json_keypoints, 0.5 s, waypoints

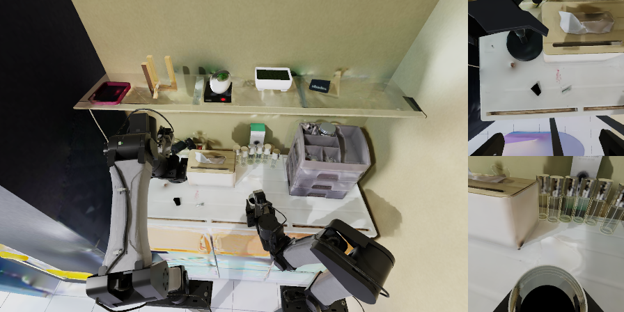R 301 -21 59, 94 26 -23, 28 -96 4, 50. L 278 259 253, 44 -3 -90, -2 -100 2, 92. Camera -96 41 774, 66 3 -75, 5 -100 1
{"right": {"points": [188.1, -52.5, 86.9, 290.9, 12.5, 57.9, 310.4, -54.8, 60.9]}, "left": {"points": [225.1, 261.8, 361.4, 276.5, 202.6, 254.7, 278.6, 314.5, 252.3]}}

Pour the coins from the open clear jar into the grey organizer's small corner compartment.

{"right": {"points": [181.0, -51.6, 85.4, 281.2, 15.5, 58.3, 301.2, -40.0, 59.1]}, "left": {"points": [225.0, 261.8, 361.4, 276.4, 202.5, 254.7, 278.5, 314.5, 252.3]}}
